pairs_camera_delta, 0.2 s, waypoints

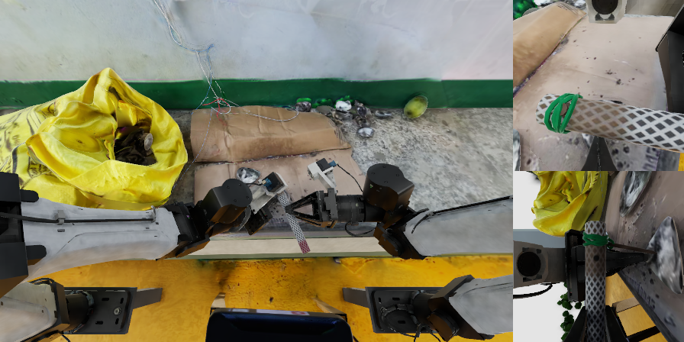R 77 87 478, -98 7 20, 21 40 89, 16. L 39 74 539, 71 -12 70, 50 78 -37, 0. Camera 547, 1 -43 -90

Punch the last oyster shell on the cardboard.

R: position x=+7 y=+8 z=+3 rotation rx=-2.5 ry=+1.5 rz=+0.0 grip=-16 | L: position x=-7 y=+11 z=+9 rotation rx=-1.1 ry=-2.0 rz=+1.5
